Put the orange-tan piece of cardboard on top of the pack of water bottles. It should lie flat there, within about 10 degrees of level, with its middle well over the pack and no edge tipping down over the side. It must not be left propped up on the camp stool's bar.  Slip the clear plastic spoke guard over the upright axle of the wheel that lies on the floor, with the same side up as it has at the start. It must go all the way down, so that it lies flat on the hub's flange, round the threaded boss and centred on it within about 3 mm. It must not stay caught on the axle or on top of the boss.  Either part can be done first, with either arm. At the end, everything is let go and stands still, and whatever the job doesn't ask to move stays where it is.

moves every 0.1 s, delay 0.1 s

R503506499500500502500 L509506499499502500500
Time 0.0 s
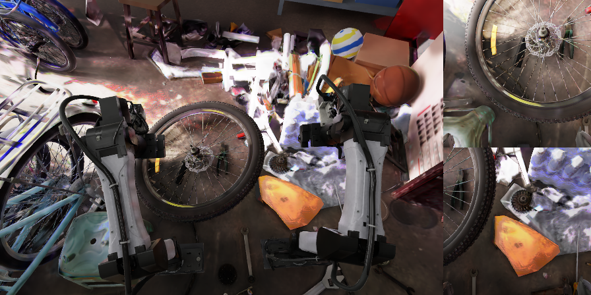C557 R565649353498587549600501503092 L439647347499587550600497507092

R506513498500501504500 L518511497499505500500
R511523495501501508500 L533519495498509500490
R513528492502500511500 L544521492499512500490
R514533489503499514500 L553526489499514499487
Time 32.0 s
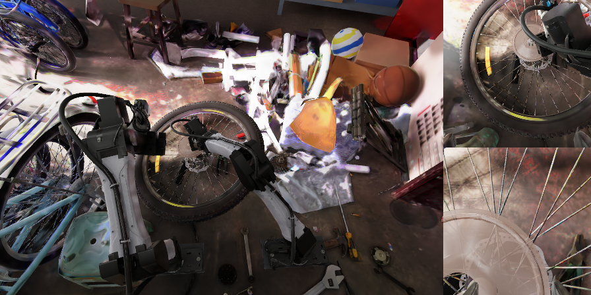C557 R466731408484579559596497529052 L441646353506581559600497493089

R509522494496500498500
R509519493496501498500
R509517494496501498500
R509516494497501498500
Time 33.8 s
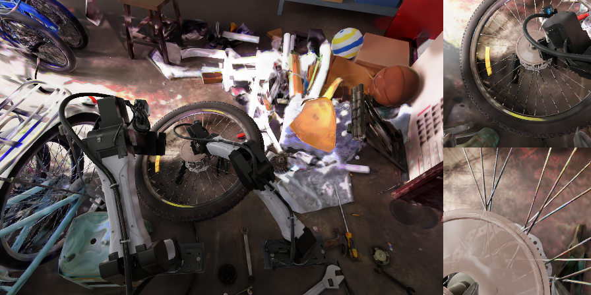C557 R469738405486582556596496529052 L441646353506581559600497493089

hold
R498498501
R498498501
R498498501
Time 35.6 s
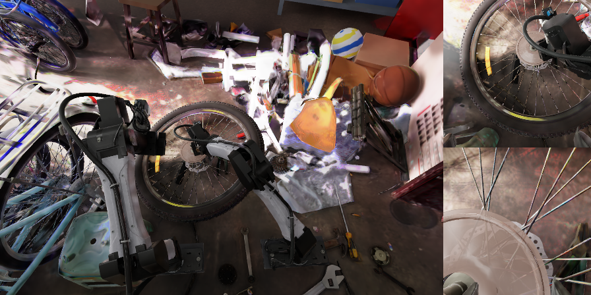C557 R469739405486582556596496529052 L441646353506581559600497493089

R499498502
R499498502
R499498502
R499498501
R499497501
R500498501
R500498501
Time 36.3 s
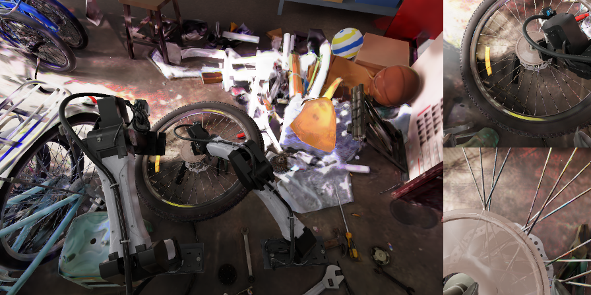C557 R468739406486582556596496529052 L441646353506581559600497493089

hold
hold
R500499500500500500514
R500499500500500500505
hold
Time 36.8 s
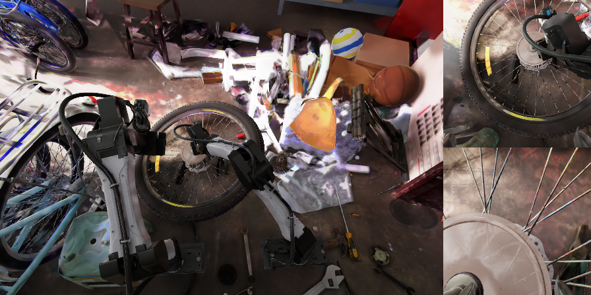C557 R469738406486582556596496529059 L441646353506581559600497493089

R498499499
R498499499
R498499499
R499500498
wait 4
R502493500
R503487501
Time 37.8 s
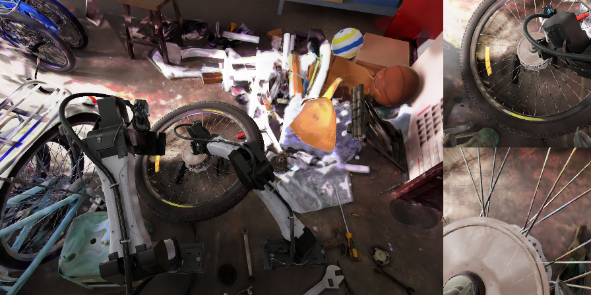C557 R469738406486582556596496529057 L441646353506581559600497493089

R504471500
R504455500
R506439499503500502500
R506426501505501504500
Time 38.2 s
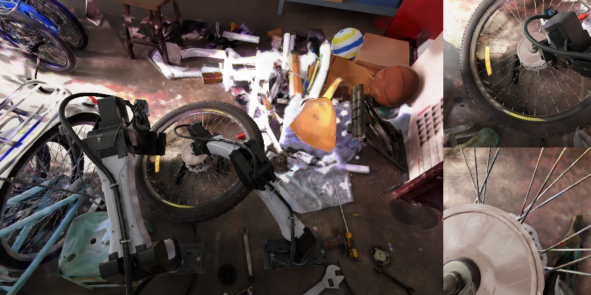C557 R471735403489585552595494529057 L441646353506581559600497493089

R517420491505501505517
R528424481504501504517
R538433472503501502527
R542439469502501502519
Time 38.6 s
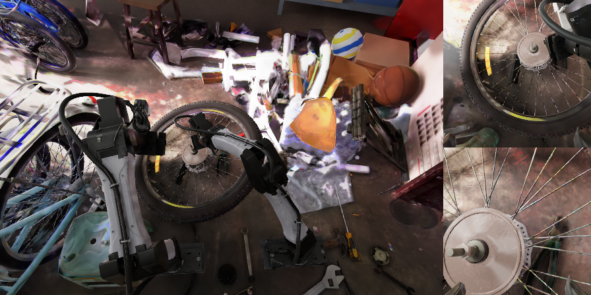C557 R475716399487583555596496529078 L441646353506581559600497493089

R530460478502500501509
R517477489
R509492496
R507499497
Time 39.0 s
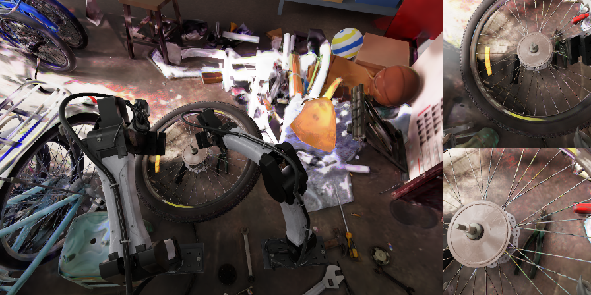C557 R482703393486581556596497529091 L441646353506581559600497493089

R506497498
R506496498
R505494499
R502491501
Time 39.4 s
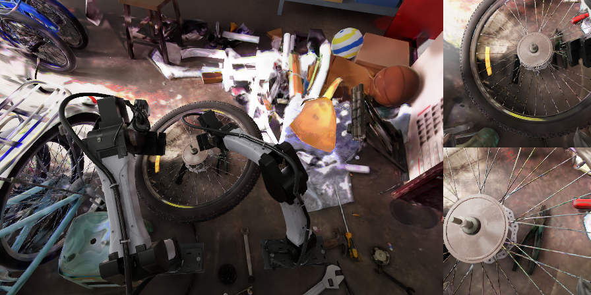C557 R484705392487582555596496529091 L441646353506581559600497493089

R501491501
R500495501
hold
hold
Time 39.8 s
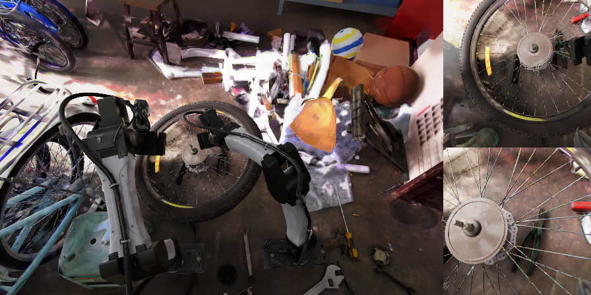C557 R484702392486581557596497529091 L441646353506581559600497493089

R500502500
hold
hold
hold
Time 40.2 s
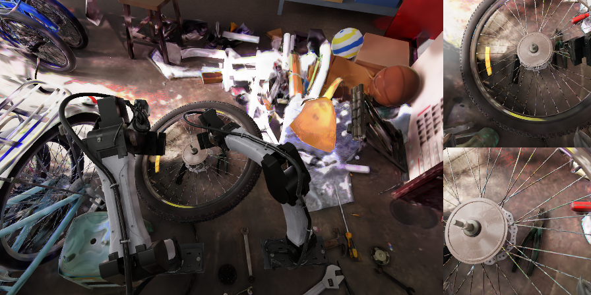C557 R484702392486581557596497529091 L441646353506581559600497493089

hold
hold
hold
hold
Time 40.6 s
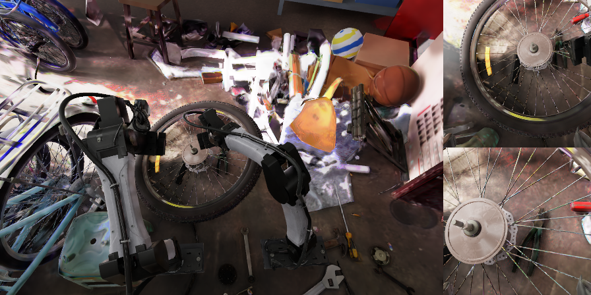C557 R484702392486581557596497529091 L441646353506581559600497493089

hold
hold
hold
hold
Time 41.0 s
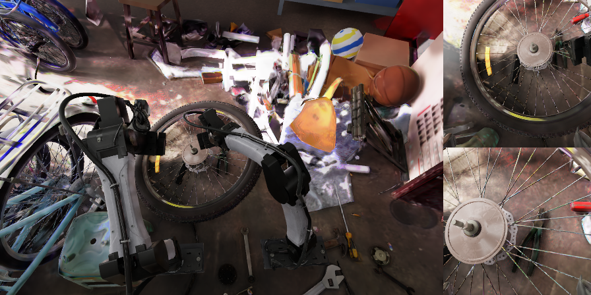C557 R484702392486581557596497529091 L441646353506581559600497493089

done
